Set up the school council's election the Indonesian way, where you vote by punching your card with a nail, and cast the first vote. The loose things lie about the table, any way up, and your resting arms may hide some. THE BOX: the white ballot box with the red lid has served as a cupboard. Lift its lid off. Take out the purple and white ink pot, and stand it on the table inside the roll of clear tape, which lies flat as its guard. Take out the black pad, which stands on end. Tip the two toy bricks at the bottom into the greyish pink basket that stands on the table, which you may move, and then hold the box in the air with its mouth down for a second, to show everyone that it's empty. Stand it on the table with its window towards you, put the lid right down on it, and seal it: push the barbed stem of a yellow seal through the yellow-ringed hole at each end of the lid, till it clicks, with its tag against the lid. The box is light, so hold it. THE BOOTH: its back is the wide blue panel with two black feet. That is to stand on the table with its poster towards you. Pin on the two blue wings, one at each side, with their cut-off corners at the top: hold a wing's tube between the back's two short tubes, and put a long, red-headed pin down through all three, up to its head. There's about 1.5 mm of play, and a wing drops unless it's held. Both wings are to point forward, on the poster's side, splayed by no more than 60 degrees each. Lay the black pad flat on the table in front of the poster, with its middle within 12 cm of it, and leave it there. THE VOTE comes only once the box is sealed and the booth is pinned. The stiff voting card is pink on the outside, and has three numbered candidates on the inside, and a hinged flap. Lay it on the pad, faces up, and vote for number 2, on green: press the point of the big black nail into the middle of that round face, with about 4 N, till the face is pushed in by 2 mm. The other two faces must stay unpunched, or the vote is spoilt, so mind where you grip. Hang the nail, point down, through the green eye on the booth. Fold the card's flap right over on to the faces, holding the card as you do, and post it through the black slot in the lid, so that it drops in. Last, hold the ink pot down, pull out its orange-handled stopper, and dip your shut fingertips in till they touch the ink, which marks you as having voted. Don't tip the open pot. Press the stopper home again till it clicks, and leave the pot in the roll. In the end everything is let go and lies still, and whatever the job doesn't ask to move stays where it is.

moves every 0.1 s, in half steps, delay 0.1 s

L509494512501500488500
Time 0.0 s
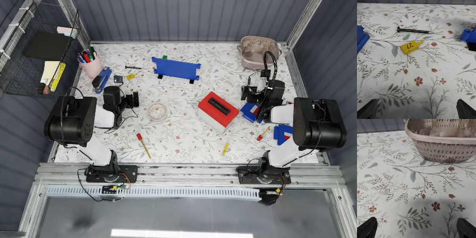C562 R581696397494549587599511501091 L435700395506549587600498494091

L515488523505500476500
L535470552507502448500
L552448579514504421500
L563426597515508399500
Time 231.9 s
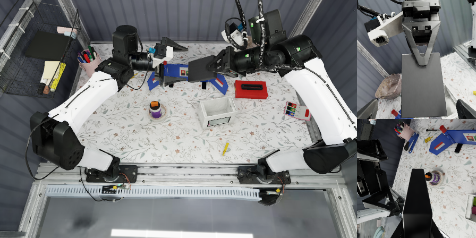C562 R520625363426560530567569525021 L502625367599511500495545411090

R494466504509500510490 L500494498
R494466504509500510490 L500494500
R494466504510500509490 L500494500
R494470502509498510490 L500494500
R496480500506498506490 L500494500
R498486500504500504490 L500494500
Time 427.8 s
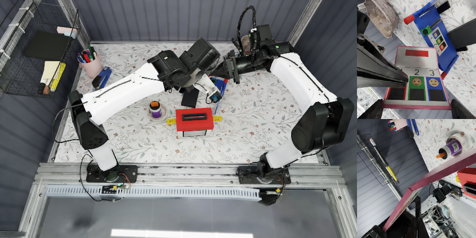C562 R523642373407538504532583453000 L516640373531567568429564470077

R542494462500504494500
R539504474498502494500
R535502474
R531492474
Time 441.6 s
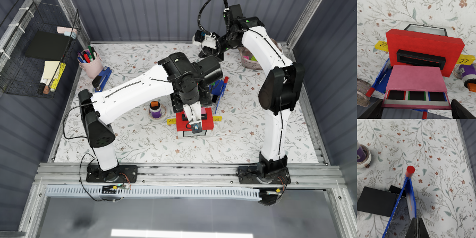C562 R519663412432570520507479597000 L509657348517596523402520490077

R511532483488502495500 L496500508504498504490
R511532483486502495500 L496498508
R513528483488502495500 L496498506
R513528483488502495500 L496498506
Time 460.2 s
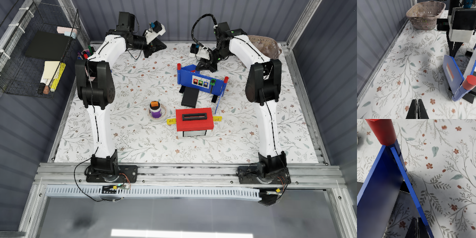C562 R518690419434575506510501599000 L481666432584545529524516404000

R484504535502510530500
R482506533501510526500
R480502535501512524500
R480500533501512520500
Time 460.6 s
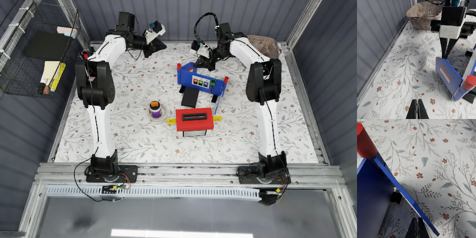C562 R515690424426567511515501599000 L481666432584545529524516404000

R478500531501514518500
R475502529501514514500
R473502525501514512500
R467500524501512510500
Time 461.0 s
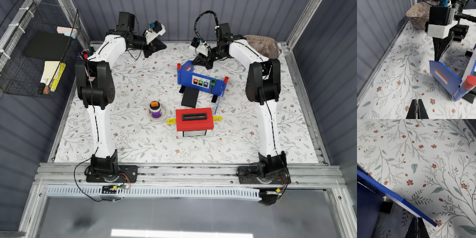C562 R513690429424562517523502597000 L481666432584545529524516404000

R465502522500512506500
R469506524500512504500
R471506526502512504500
R471500530504510506500
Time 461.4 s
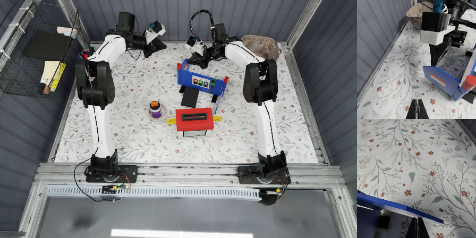C562 R508690430423561520528504596000 L481666432584545529524516404000

R471494530508510508500
R469490530510508507500
R467488526510508507500
R467492524508506508500
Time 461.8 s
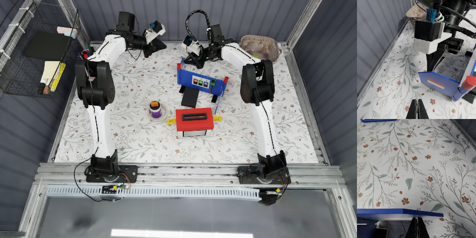C562 R503691432423559523531505595000 L481665432584545529524516404000

R467494522508504508500
R477494521508504506500
R481490519508504506500
R483486519510502505500
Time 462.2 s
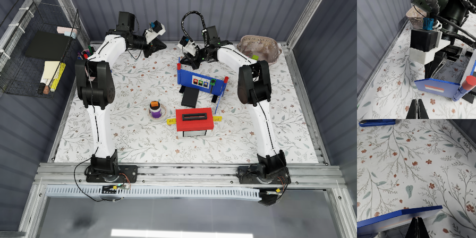C562 R499692433422558524533505594000 L481665432584545529524516404000

R483486519510502505500
R481486517510502505500
R479488515508502506500
R481488515508500504500
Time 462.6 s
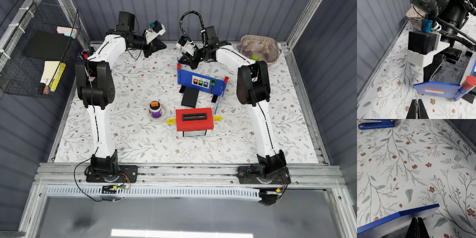C562 R497691433422557525533505594000 L481665432584545529524516404000

R485490517508500504500
R487490515508502504500
R493492512506502504500
R495494512508502504500
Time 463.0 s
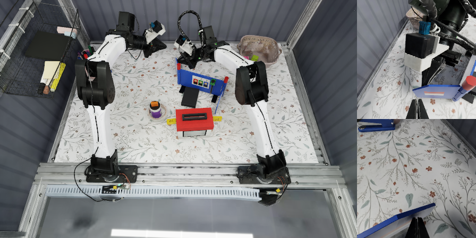C562 R495691434421556525533505594000 L481665432584545529524516404000

R497494510508500502500
R497494510508500502500
R496496508506500502500
R496496508506500502500
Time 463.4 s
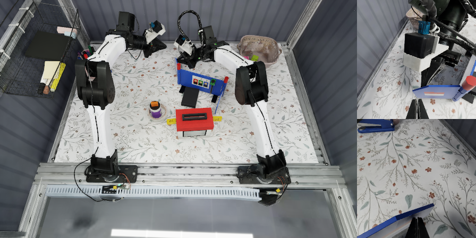C562 R495690434421556525534505594000 L481665432584545529524516404000

R496496508506500502500
R496496508506500502500
R496496508506500502500
R498496508506500502500
R498496508
R498498506
hold
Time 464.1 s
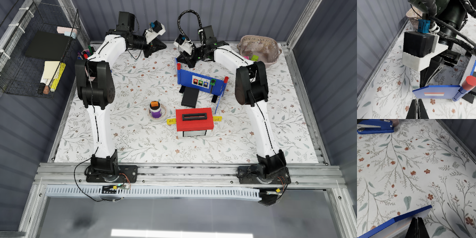C562 R494690435421555526534503594000 L481665432584545529524516404000

hold
R500496504
R500494504
R500494504
R500496504
R500496504
R500496502
R500496502
R500496502
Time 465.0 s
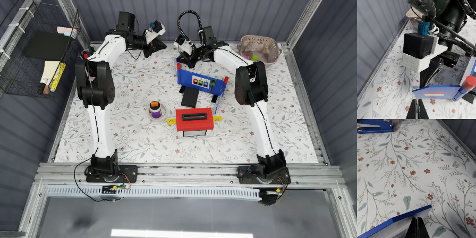C562 R494690435421555527534503594000 L481665432584545529524516404000

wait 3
R504494500
R508492500
R516486495
R524480493
R531458488504500502500
R533428484508500504500
R537390488516500505500
R538364490522498509500
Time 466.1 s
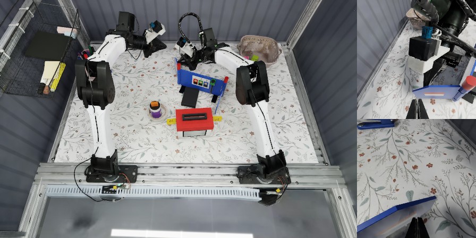C562 R496691433422556526534504594000 L481665432584545529524516404000

R537356484522498509500 L502500500496496500500
R539364476520496509500 L502500500492494500500
R542374466514500507500 L504502500474480499500
R548376457508502506500 L504504500456468500500
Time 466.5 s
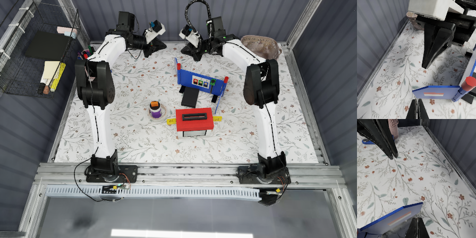C562 R501673433420550533535495594000 L481665432584546529526514404000

R551406437486518501500 L502506500434444499500
R552434425466534496500 L504506500418428498500
R551474405441560489500 L506512494412414495540
R553500397427580484500 L504516494409404491540
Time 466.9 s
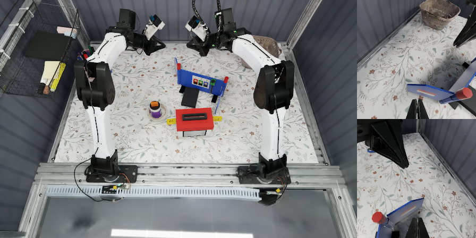C562 R507660426423552538544499590000 L481664432577554535548487413008

R548516389423588480530 L496526494409394489540
R552518389425592478530 L492538496409390489521
R576518388433602475519 L490552497413384486513
R598518381440608471500 L490558497415382486500
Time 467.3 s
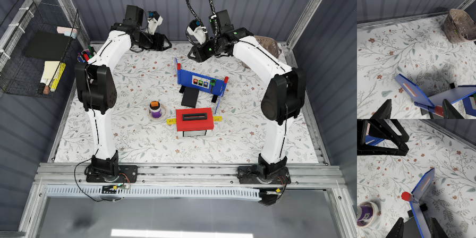C562 R510660411444572541574520564029 L482664431562566542578455456058

R616510376456610470500 L490552499427380486500
R626496377474608469500 L486546501439380485500
R634504381486608469500 L484544503453398488500
R636512385494610466500 L482542503466416492500
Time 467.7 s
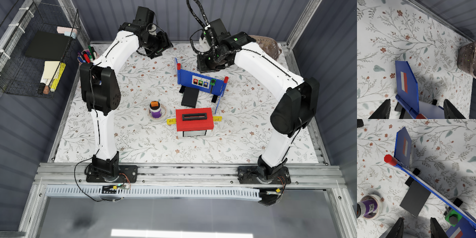C562 R521662394475587544597518518029 L483668429545577545580443517060

R619546402500596470500 L482534505480444497500
R604574419507584472500 L486530505488464501500
R585574442509562478500 L490526503492480504500
R564552465515546485500 L494526500494488506500
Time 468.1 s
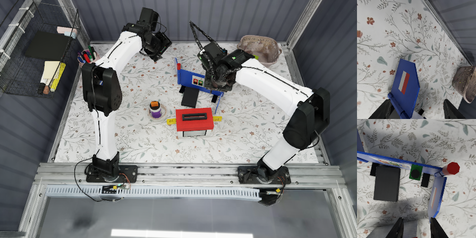C562 R534672379507590543597503478029 L482669429536580548570443543060

R542510490520530493500 L496526500496492506500
R528486499518520497500 L498526500496494508500
R522478501514512499500 L498526500496496508500
R522480497510508497500 L498526500496496508500
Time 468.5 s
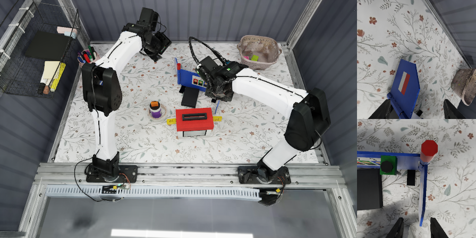C562 R538678376517588545594500465029 L482669429536580548568443545060

R522482495508506498500 L498526500496496508500
R524484493508506496500 L498524500496496508500
R524484493506504496500 L498524500496496508500
R524486493506504496500 L498524500498496508500
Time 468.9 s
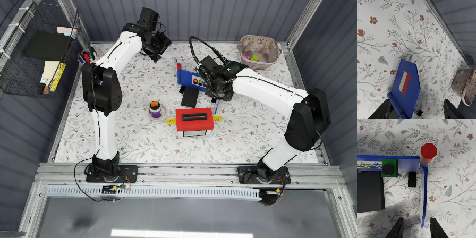C562 R538678377517587546593502463029 L482669429535580548568443545060

R524486493506504496500 L500524502498496508500
R524486491506504496500 L500524502498496508500
R524486491504504494500 L500524502498496508500
R524488491504504494500 L500524502498496506500
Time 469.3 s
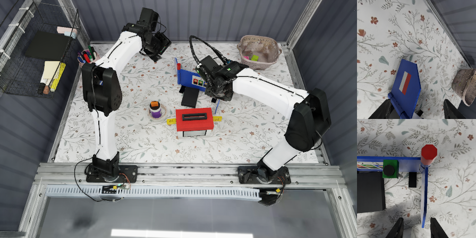C562 R538677377516587546593502463029 L481669429535580548568443546060

R524488491504504494500 L500524502498496506500
R524488491504504494500 L500524502498496506500
R524488491504504494500 L500524502498498508500
R524488491504504494500 L500524502498498508500
R522490491504504494500 L500522500498498506500
R518494491 L500522500498498506500
R514502493 L500524500498498506500
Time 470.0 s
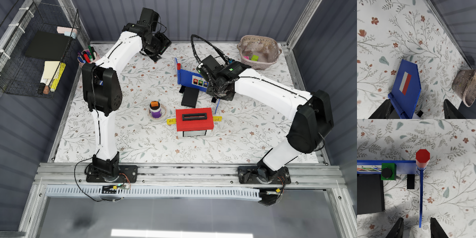C562 R540675377518586548592502462029 L481669429535581548568443546060

R508504494 L500522500498498506500
R508504494 L500522500498498506500
R506504494 L500522500498498506500
R506504494 L500522500498498506500
R506504496 L502522500498498506500
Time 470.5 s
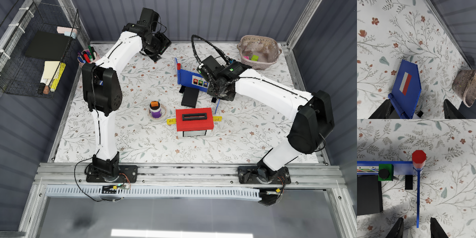C562 R540675377519585548592501462029 L481670429534581548569444546060

R504502496 L502520502
R504502496 L500516502
R504502496 L498516504
R504502496 L498516504
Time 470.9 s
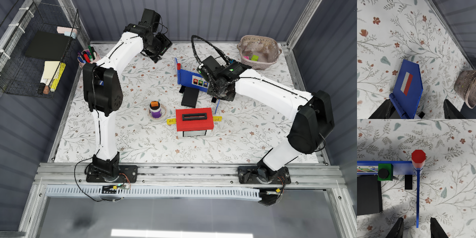C562 R541676377519585548592501462029 L482670429533581548569445546060

R504502496 L498514504
R506508500 L498514504
R506514504 L498514504
R509528516 L498516504
R507536528 L500514504
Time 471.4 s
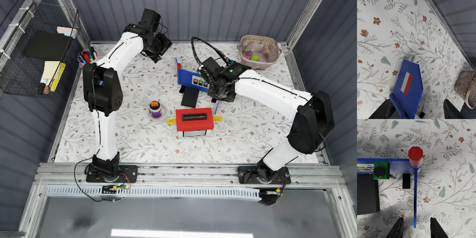C562 R541677376520586547592500461029 L482670429533581548570445546060

R505532528 L498514504
R502532530 L500514504
R497534528500498502500 L500514502
R497538528 L500514502
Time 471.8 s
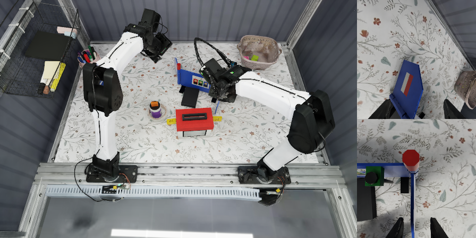C562 R543680378520585549592501460029 L482670429532581548570445546060

R499538524 L500514502
R497532520 L500514504
R497530518 L500514504
R497530518 L500514502
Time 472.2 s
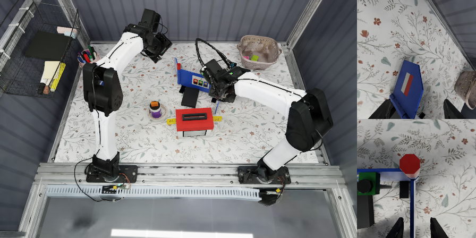C562 R544683381520585549592501460029 L482670429532581548570445546060

R497532518 L500514502
R497532516 L500514502
R495530516 L500512502
R495526512 L500512502
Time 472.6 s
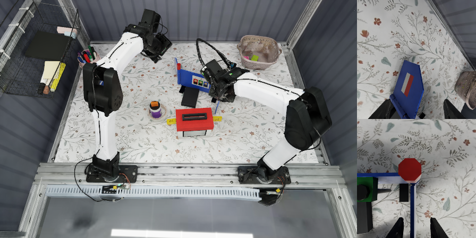C562 R544685382521584549592501460029 L482671429532581548570445546060

R495522510 L500512502
R494520508496498502500 L500512502
R496520506494498502500 L500510502
R496520506494498502500 L500510502
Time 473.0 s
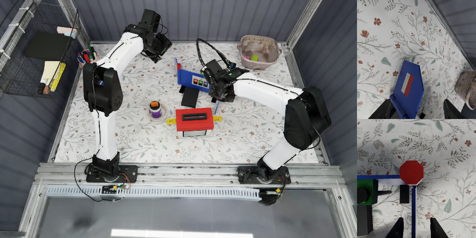C562 R544686383520584550592502460029 L481671429532581549570445546060

R496520506494498502500 L500510502
R494520504494498502500 L500510502
R494520504494496502500 L500510502
R494520504494496502500 L500510502
R494520504494496502500 L500510502
R494520506494496502500 L500508502
R494520506494498502500
R494518504
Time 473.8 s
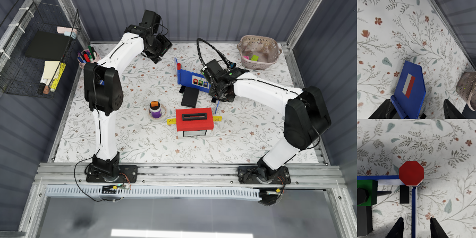C562 R544686383520585549592502460029 L482672429532582548570446547060

R494514502
R494512504
R494512504
R494512504
R496512504
R496512504
R494512504
R494512504
R496512504
R494512504
R494512504
R494512504
R496512504498498502470
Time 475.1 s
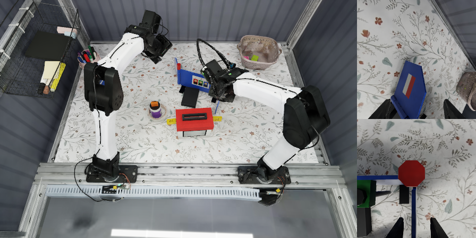C562 R544687383520585549592501460029 L482672429532582548570446547060

R496512504498498502470
R496510502498498500489
R498510500
R498510500
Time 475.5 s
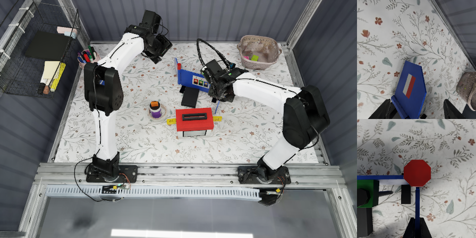C562 R544687383519585549592502460004 L482672429532582548570446547060

R500510500
R500508502496494500497
R502508504496490500497
R505508512496480500497
R507506516498470500497
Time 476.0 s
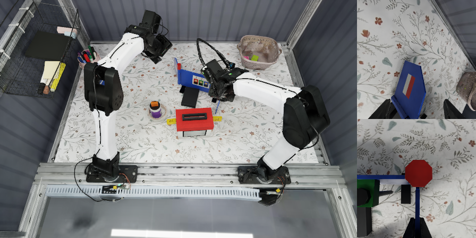C562 R544687384519585549593501463004 L482672429532582548570446547060

R507506518498460500497
R507506520496454500497
R505506522496450500497
R503506524498448500497
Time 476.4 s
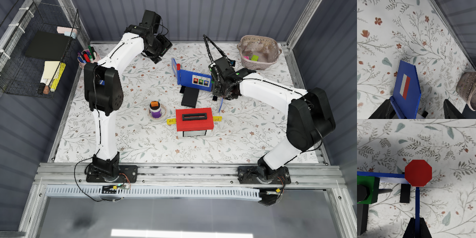C562 R546687387511585552597501477004 L482672429532582548570446547060

R501506522498446500497
R497506520498444500497
R497506520498446500497
R497506518498446500497
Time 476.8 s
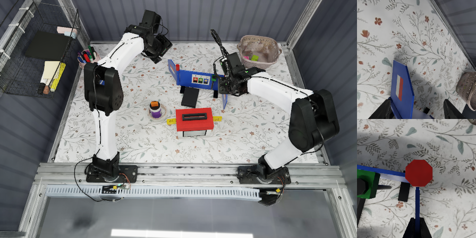C562 R549687391501585552600500498004 L482672429532582548570446547060

R497506518498448502497
R497506516498452502497
R493508514498460502497
R491508514498464502497
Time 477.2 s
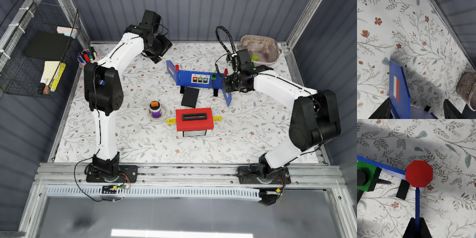C562 R551687393490585551598501518004 L482672429532582548570446547060

R491506518500464502497
R493506518500468500497
R493506516498472500497
R491506512498474500497
